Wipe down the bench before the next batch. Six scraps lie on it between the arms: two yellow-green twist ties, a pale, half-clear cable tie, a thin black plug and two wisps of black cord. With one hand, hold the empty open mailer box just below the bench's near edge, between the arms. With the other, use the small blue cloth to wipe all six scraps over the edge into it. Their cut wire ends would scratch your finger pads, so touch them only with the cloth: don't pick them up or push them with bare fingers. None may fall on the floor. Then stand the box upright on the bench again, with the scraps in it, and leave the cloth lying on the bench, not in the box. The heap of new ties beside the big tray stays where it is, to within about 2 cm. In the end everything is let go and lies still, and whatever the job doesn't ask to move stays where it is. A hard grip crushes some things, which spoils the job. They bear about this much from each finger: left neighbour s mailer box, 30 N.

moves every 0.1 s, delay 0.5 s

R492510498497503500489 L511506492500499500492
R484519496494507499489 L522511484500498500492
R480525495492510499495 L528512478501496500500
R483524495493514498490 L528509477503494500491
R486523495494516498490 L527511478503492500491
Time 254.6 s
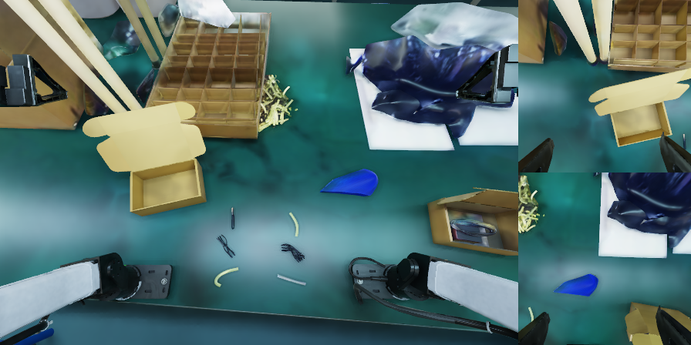C567 R592563301497587549600502503092 L413562309498586550600501501092

R487523495494517498494 L526514481502491500495
R488524495494517498489 L525517484502489500489
R488527497494517498489 L524518486502488500489
R489529498493516497495 L522518487502487499495
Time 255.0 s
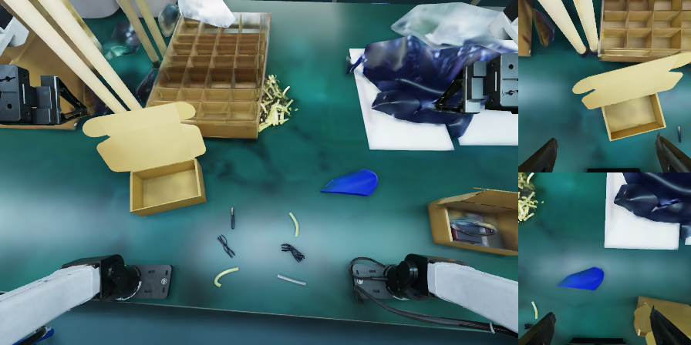C567 R585570300498592540600502501079 L421567304500588548600501499083

R490531499493516497489 L521519489503487499489
R490533500492516497490 L522521491503487499489
R491532499493516498495 L522522493503487499494
R492533499493516498489 L521524495504486499487
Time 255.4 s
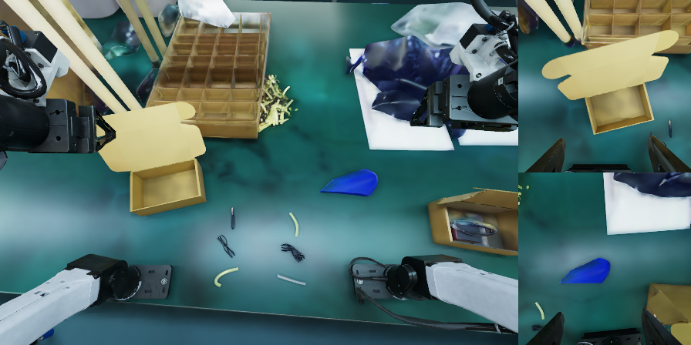C567 R578578298504595531599499490064 L433574297499588547600502499068

R492533499492515498489 L521527498503486499487
R493533499492514497495 L520529499502487499494
R494534500492514497489 L518531500502487499486
R495535499492514497489 L517533500502488499487
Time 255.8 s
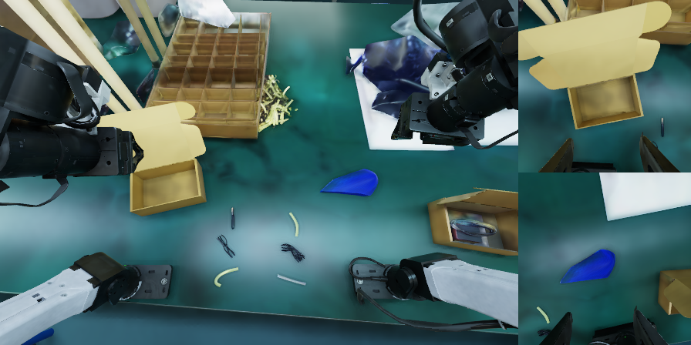C567 R573587297509597521598495478051 L443582292496589546600502504056

R495534499493514497495 L515533501502489500494
R496536499492513497491 L513535505502490500495
R497536499493512498491 L510535510503492500495
R498534499493511498495 L507534510502494501500
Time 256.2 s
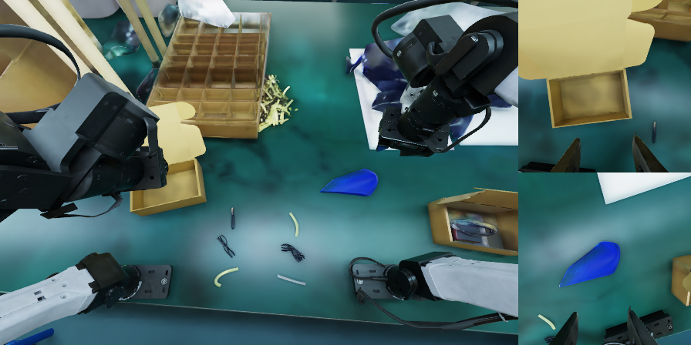C567 R569598297513599509594491467038 L452592290493589546599502511040

R498524498495509499500 L503522507501496502500
R498520499497506500500 L501517509501498501500
R498519499499504500500 L502513512
R499520498498503500500 L500515512
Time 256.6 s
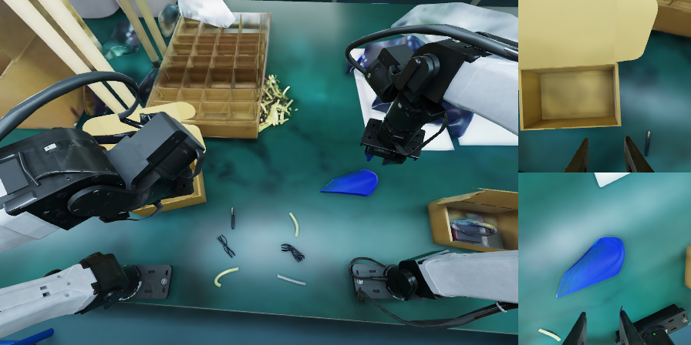C567 R567609298516599498589484457024 L458605291490588546598501519028

R499518497498503500500 L498514511
R499515498 L498511510
R499513499 L498509508
R499512499 L498508507
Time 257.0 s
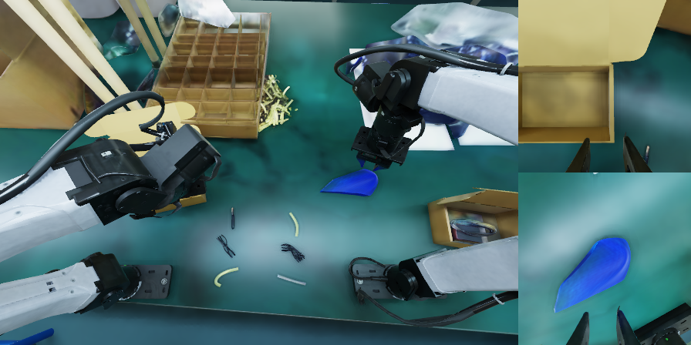C567 R567617298517598492586481452022 L461613293490588546598500522027

R500512499 L498508507
R500511498 L498508507
R500511498 L498508507
R500508499 L498506504
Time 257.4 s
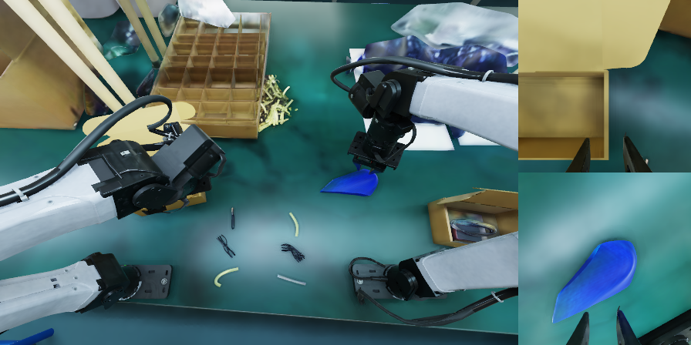C567 R566621298517598492585481451022 L462617296489588546597500523027

R500506499 L498504503
R499505499 L498502502
R499504499 L498502502
R499504499 L498502502
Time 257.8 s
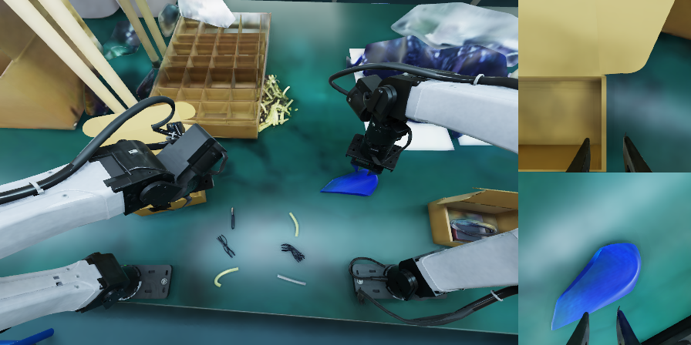C567 R566624298517598492585481451022 L462619298489588547597500523027

R500504499 L498502502
R500504499 L499501502
R500503499
R499501500
hold
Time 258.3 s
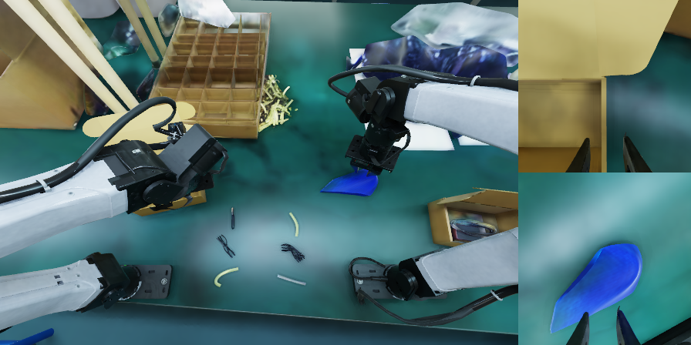C567 R566625298517598491585481451022 L462620299489588547597500523027

hold
hold
hold
R500501501 L500502502
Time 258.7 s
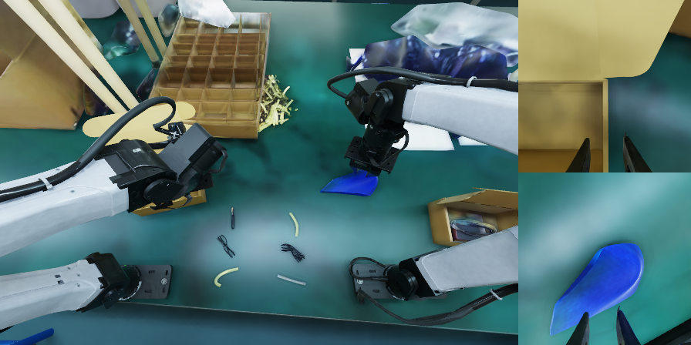C567 R566626298517598490585480450022 L461621299488588546597501523027

R500502502 L500505503
R499503502 L499507503
R499504502 L498508501
R499504502 L498508502
R500504501 L498508502499500501500
R500504500 L498508502
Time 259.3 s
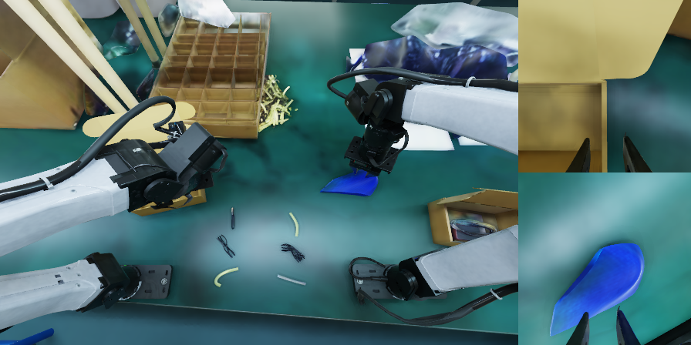C567 R566626298517598490584480450022 L462621300489588547597500523027

R500505499 L498509501
R500505499 L498508501
R500505498 L498509501
R500505498 L498509502
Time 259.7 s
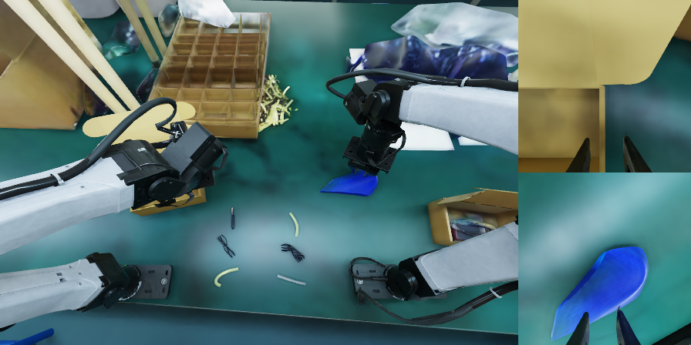C567 R566627299517598491584481450022 L462623301489588547597500523027

R500505498 L498508502
R500505498 L497508501
R500505499 L498508502
R500505498 L498508501
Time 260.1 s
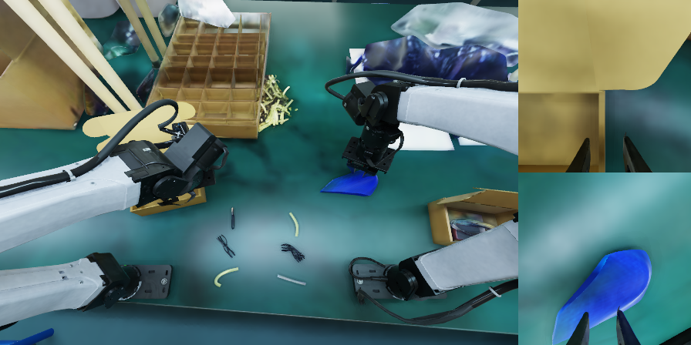C567 R566628299517598491584481450022 L461625302489588547597500523027

R500505498 L498509501
R500505498 L497509501
R500505498 L497509501
R500505498 L498506500
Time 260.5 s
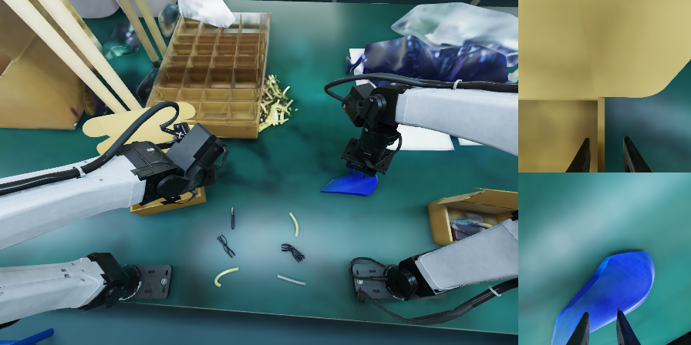C567 R566630299517598491584481450022 L461627304489588547597500523027

R500504498 L499503499
R500504498 L499501499
R500504498
R500504498
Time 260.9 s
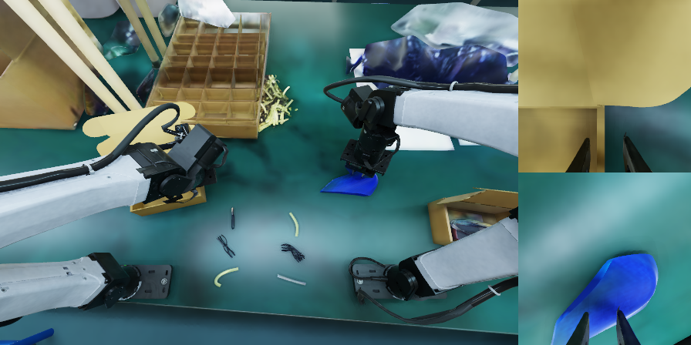C567 R566631299517598491584481450022 L461630305489588547597500523027

R500504498
R500504498
R500504498
R500504498
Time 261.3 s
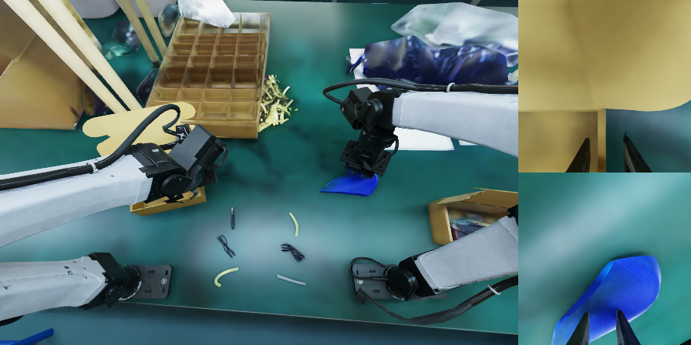C567 R566632299517598491584481450022 L460631305488588546597501523027

R501504498
R500505498
R500505498
R500506498
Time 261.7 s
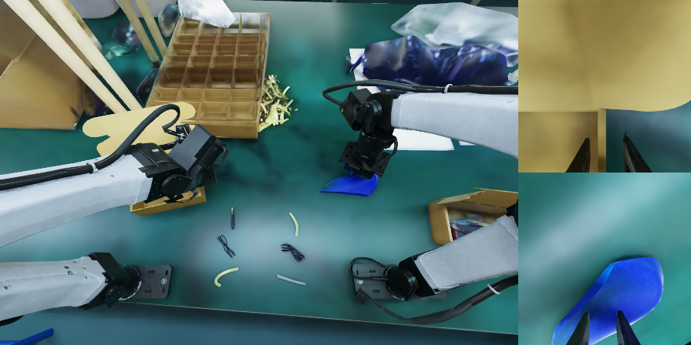C567 R566633299517598491584481450022 L460631305488588546597501523027

R500500500500500500500
hold
hold
hold
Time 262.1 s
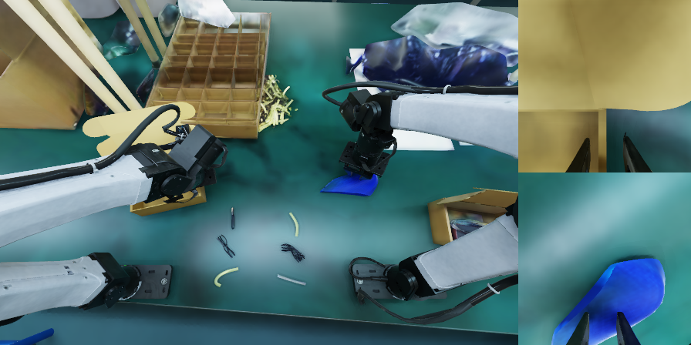C567 R566634299517598491584481450022 L460631305488588546597501523027

R500500500500500500478 L500500500500500500480
R500500500500500500478 L500500500500500500480
R498501502501500501491 L500500500500500500492
R498501501501500501491
R498501501500500501491
hold
R499499500499500500491 L500489500499501500507
R500497500498500500491 L500478500497501500500
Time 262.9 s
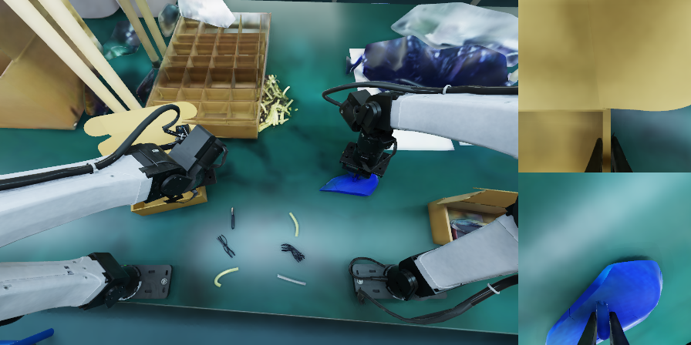C567 R566634298518598491584480450009 L460631305488588546597501523006

R500496500496500499491 L505468500495507498500
R499495502496500499491 L513460504496512495500
R499495502 L523458504497517493500
R499495502 L527461500496520493500
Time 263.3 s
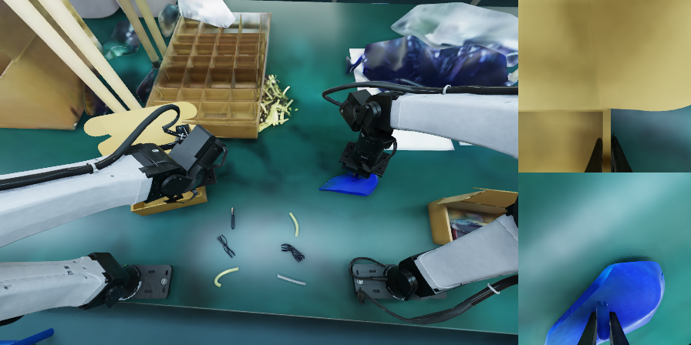C567 R566634299518598491584480450009 L460631305488588546597501523006

R499495502 L523471502498515493500
R499496502 L522473501498516494500
R500496502 L520472500498517495500
R500496503 L519474502500515495500
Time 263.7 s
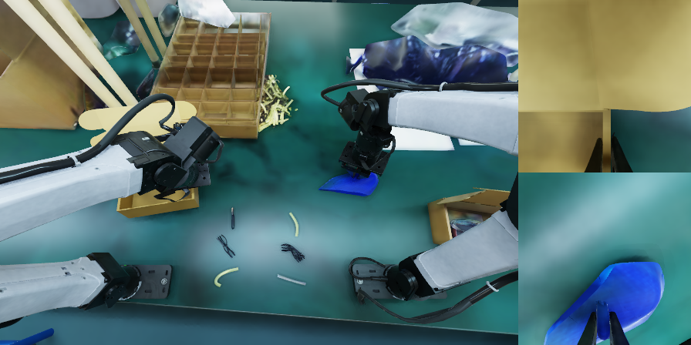C567 R566633299518598488584478450009 L458626301487593536598507516006

R500497502 L519475503500515495500
R500498502 L517476502500515496500
L517476503500515496500
L516479504501512496500
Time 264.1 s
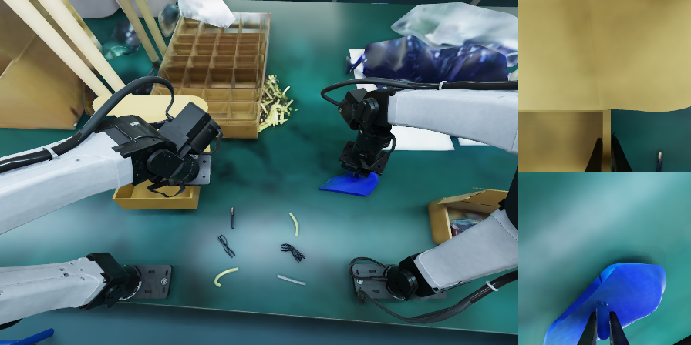C567 R566633299518598487584478450009 L462621299495596529600505501006

L515480503500512497500
L514481502499513497500
L515482502499514497500
L515484503499512497500
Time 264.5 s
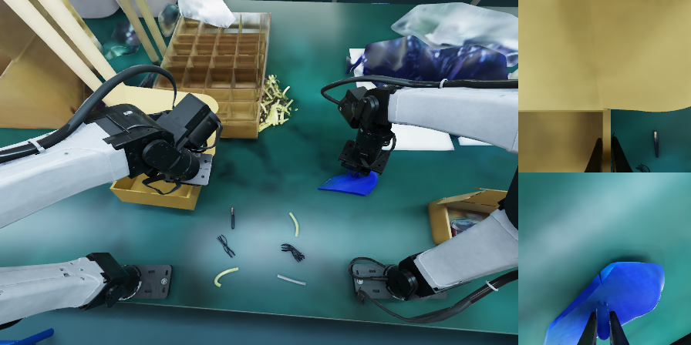C567 R566632299517598487584478450009 L465618298499597524599504487006

L513486505500509497500
L511488506502505497500
L509489506503503497500
L508489506503502497500
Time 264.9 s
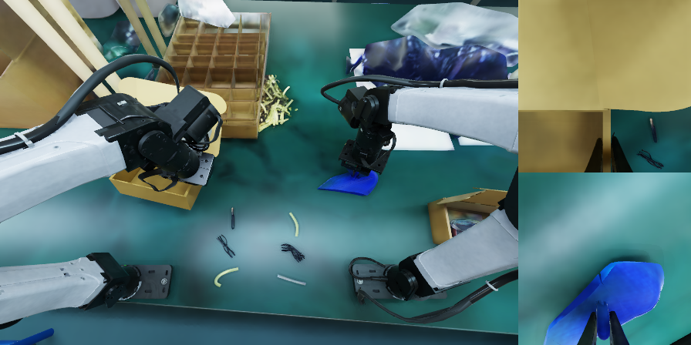C567 R566632299517598487584479450009 L467615297502598520597503476006

L508489506503502497500
L507491505502501498500
L505494502
L503497501
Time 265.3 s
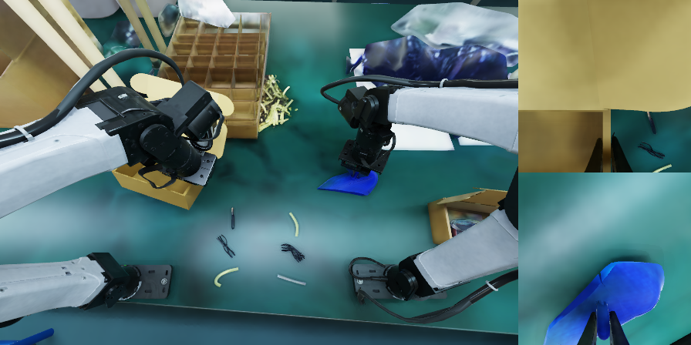C567 R566632299517598487584478450009 L468614297504599517595502468006

hold
hold
hold
hold
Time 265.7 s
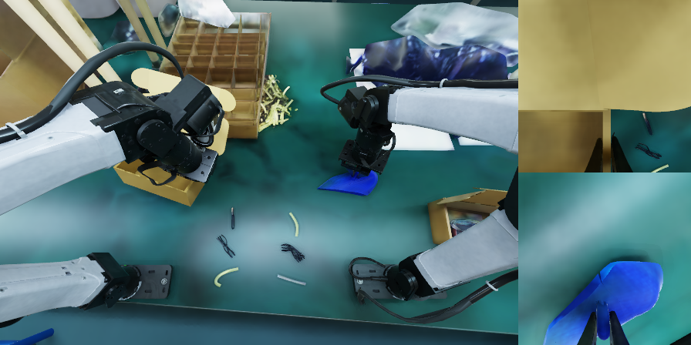C567 R566632299518598487584478450009 L470612298506598519594501467006

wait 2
L503500493500508501500
L505500487499516501500
L508500481498524502500
L507500478498527502500
L507500476499529502500
L507500476499529502500
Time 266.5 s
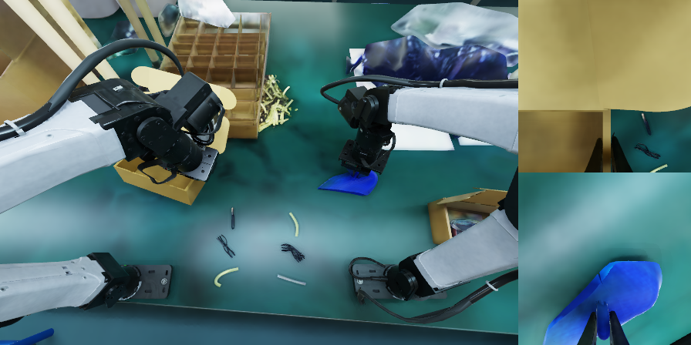C567 R566632299518598487584478450009 L470611299506598519594501467006

L505501473498529503500
L503502472498529503500
L503502472498530503500
L502503472498530503500
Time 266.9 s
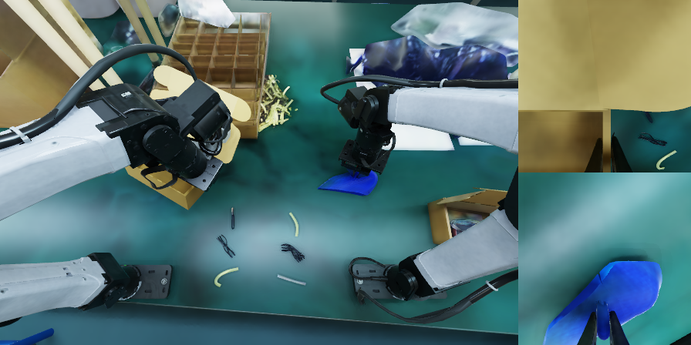C567 R566632299518598487584478450009 L474611294507599515585502448006

L501504471497530503500
L501505471497529503500
L500505470497529503500
L500505469497529503500
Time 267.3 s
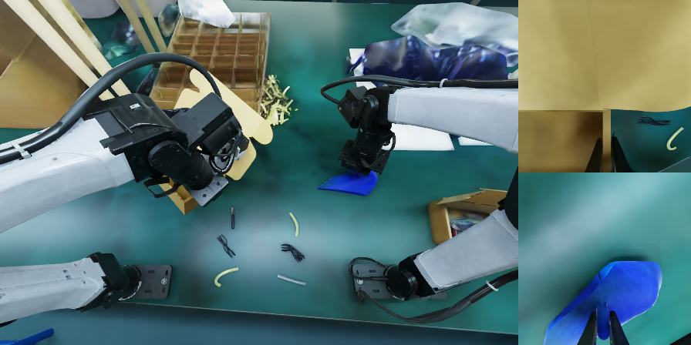C567 R566632299518598487584478450009 L478611288508599511567503426006

L499505469497529503500
L499505469497529503500
L499505469498529503500
L499505469498529503500
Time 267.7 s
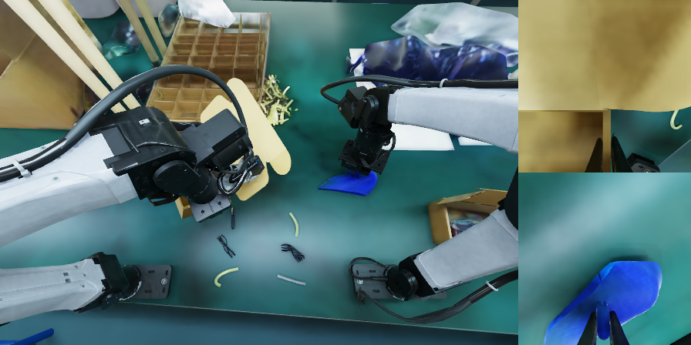C567 R566632299518598487584478450009 L482611281508599507543503410006

L498505469499528503500
L497506470499528502500
L497506470500528502500
L496506471500528503500
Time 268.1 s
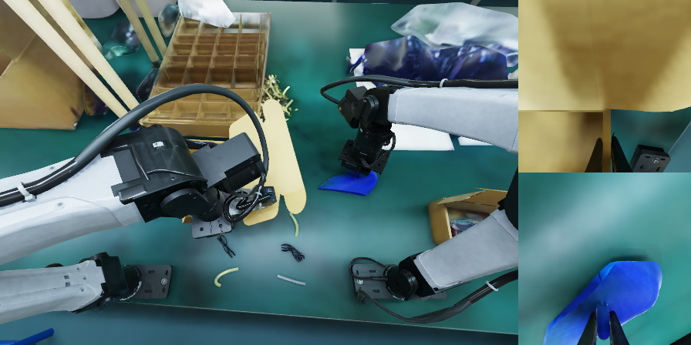C567 R566632299518598487584478450009 L486611272506600503515502401006

L496506471500528503500
L495507472501528503500
L495508472501528503500
L494509471501528504500
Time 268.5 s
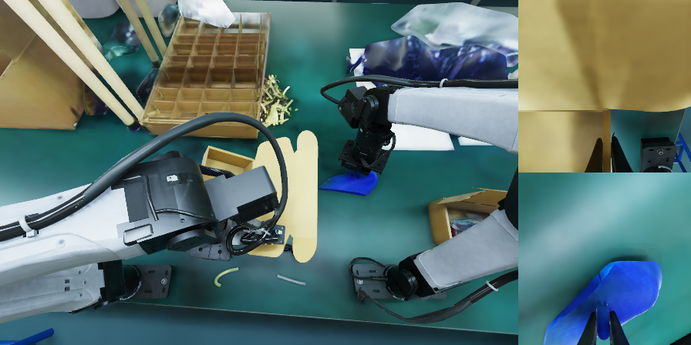C567 R566632299518598487584478450009 L489612262505600501485501401006

L494510471502528504500
L495511471502528504500
L494513471502528505500
L495514471502527505500
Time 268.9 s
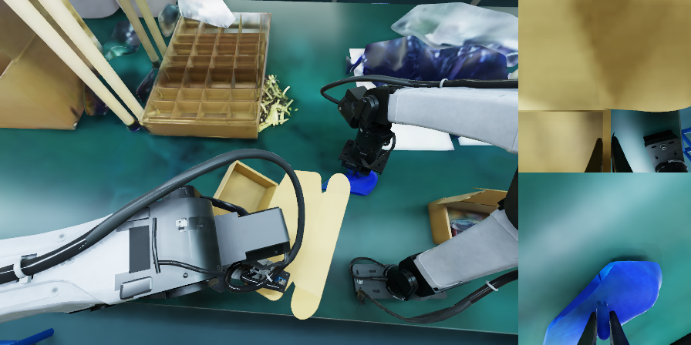C567 R566632299518598487584478450009 L492612252504600500457501410006

L496515469503527505500
L498514467503527504500
L501515465503526502500
L503514463503524501500
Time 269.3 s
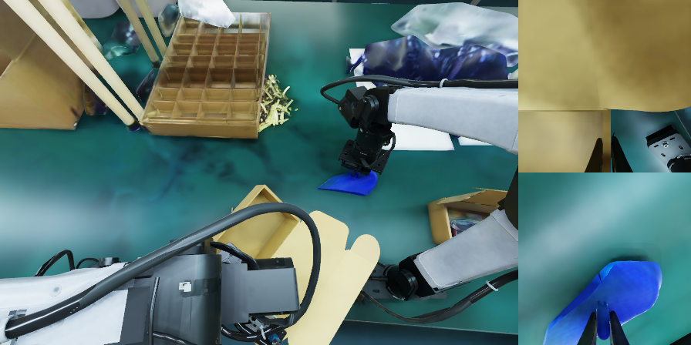C567 R566632299518598487584478450009 L494612240503600499432501426006

L503511470502518500500
L505511470502517499500
L507511467502517498500
L507512468502517499500
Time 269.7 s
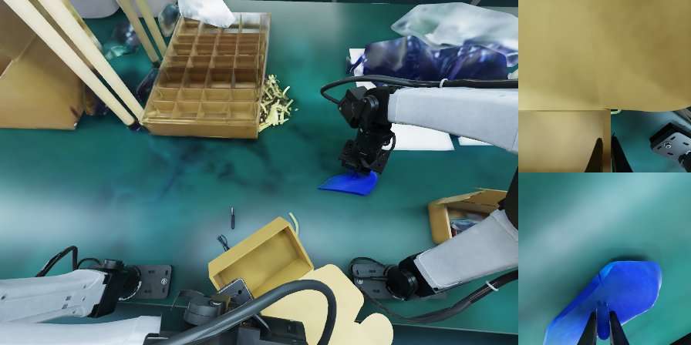C567 R566632299518598487584478450009 L494616227498600501414499449006

L506516468502518500500
L507518468502520499500
L505516473502518499500
L504521478502517499500
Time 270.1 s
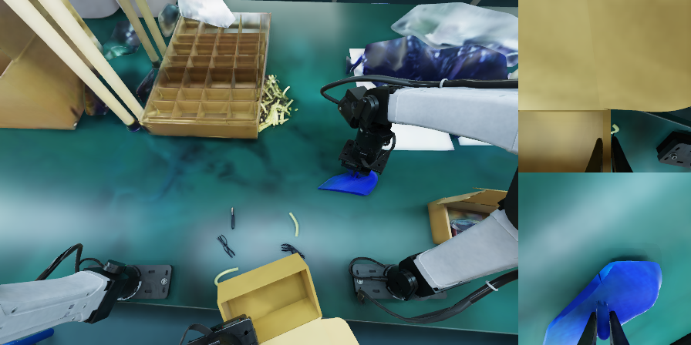C567 R566632299518598487584478450009 L495620215497600503405498469006

L506528480501516499500
L505525485502513500500
R489500498500498500491 L500530492502509501500
R478499496500497500491 L501535494501505500500
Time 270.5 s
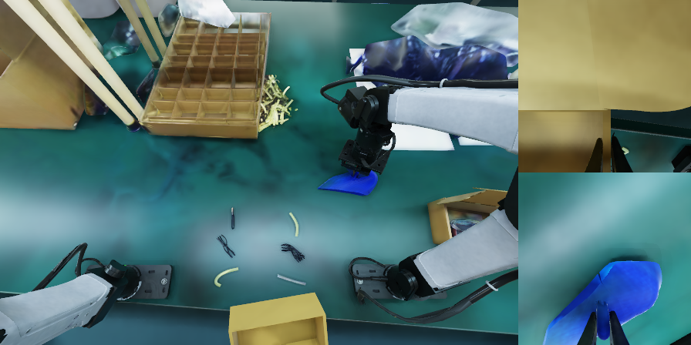C567 R566632299518598487584478450009 L496626203498600505401498488006

R470499495500496500491 L499543496502503500500
R477500497 L490538504504502504500
R476501496500498501491 L487540508504501504500
R473502494499498501491 L491541507503501502500
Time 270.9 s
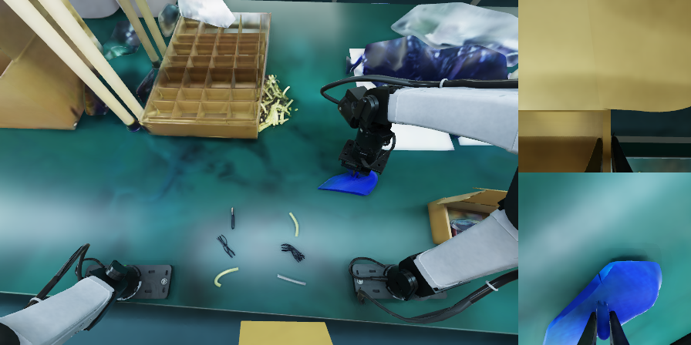C567 R565632299518598487584478451009 L498634195499600506400499503006

R467502492498497501491 L490548508503501503500
R475503494 L486539511504501505500
R475504493498500501491 L485537516504501504500
R472504492 L489538519502501502500
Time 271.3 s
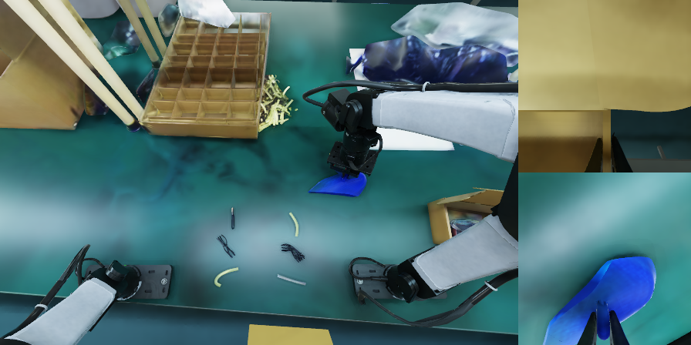C567 R558631298519598490587478455009 L501644192501600505400501505006

R468504491498500501491 L489540522503501503500
R466504491 L486531532504501505500
R468504491 L489519536503500504500
R471504491499503501491 L492510534502501503500
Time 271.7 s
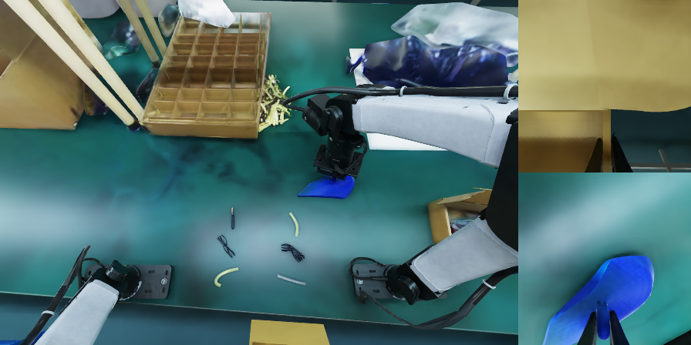C567 R550631296520598491589478459009 L502656192501600505400501505006

R481504493498503501491 L492507525502502502500
R485504493498503500491 L491505521502502502500
R486504494498503500491 L491504519502502501500
R484505493 L491503520
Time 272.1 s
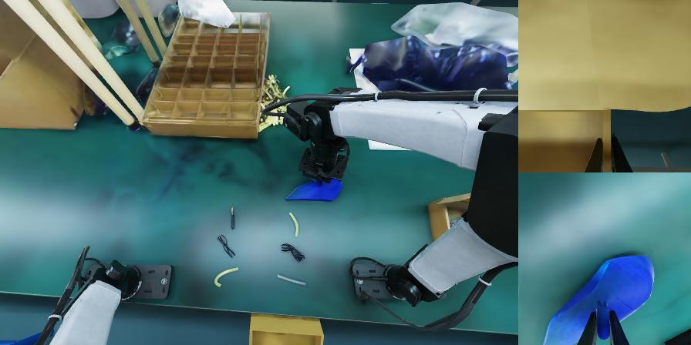C567 R540631293520598491590478462009 L501666196501600505400501506006

R486505494 L492502519
R488505494 L493500517
R489504494 L494499516
R489504494 L494499515
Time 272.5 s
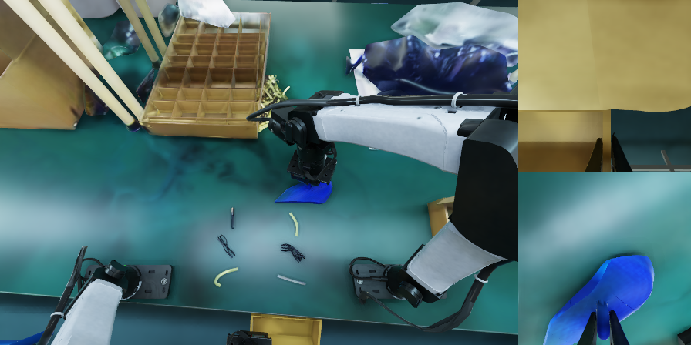C567 R534631292520598491589478460009 L501668202500600506400500506006

R489504495 L495498515
R492505495 L495498513
R494504496 L495497510
R496504497 L495497508
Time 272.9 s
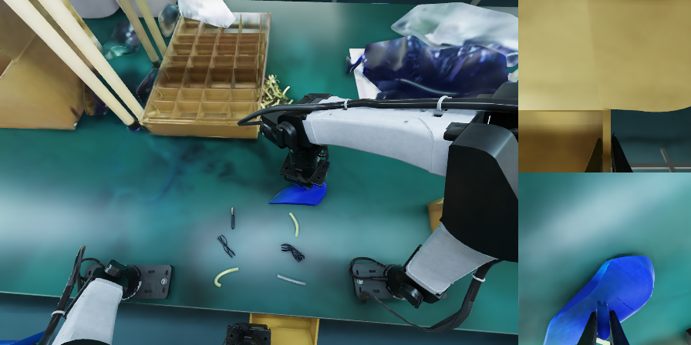C567 R530631291520598492589478460009 L501669205499600507400499506006

R497504497 L495496507
R497505497 L495496507
R498504497 L495496507
R498504497 L497497505
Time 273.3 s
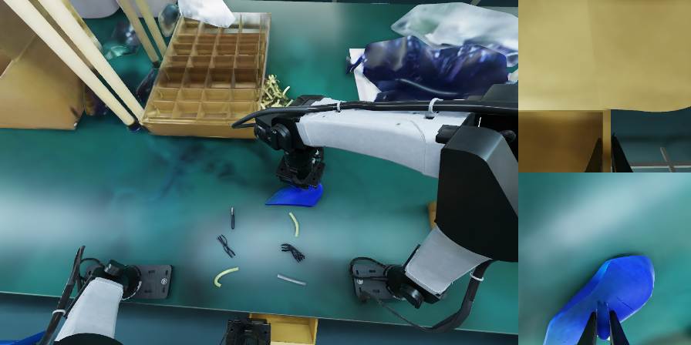C567 R527631290520598492589478459009 L500670208499600507400499506006

R498502498 L499497502
hold
hold
hold
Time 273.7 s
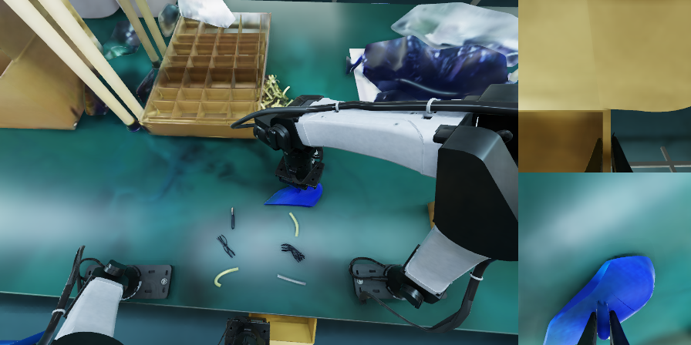C567 R527632290520598491589478459009 L500669209499600507400498507006

hold
hold
R499500485
R498500471
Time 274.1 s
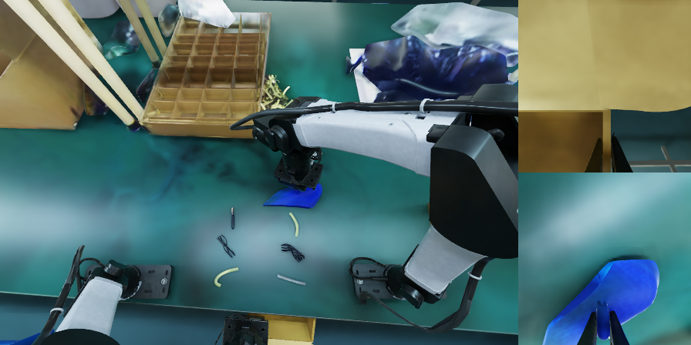C567 R527632289520597489588478459009 L499669210500600507400499507006

R499500458
R500497454
R499496454501502502491
R499496455501503502491
R499497455501503502491
R500497455501504502491
